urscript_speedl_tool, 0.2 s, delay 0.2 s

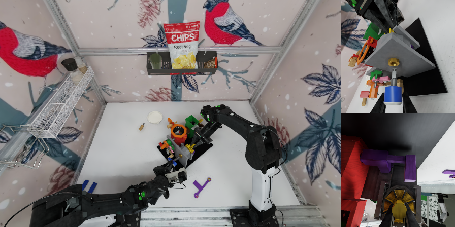R 117 691 362, -61 70 -36, 60 12 -79, 16. L 0 691 261, 45 33 83, 41 75 -53, 22. Camera 798, -1 76 65, 100 1 0

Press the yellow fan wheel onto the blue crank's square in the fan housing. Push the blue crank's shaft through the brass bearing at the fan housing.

speedl(in_tool([0.000, 0.000, 0.000, 0.00, 0.00, 0.00]), a=5) # right
rq_move(255) # right
speedl(in_tool([0.012, 0.000, 0.017, 0.00, 0.00, 0.00]), a=5) # left
rq_move(255) # left
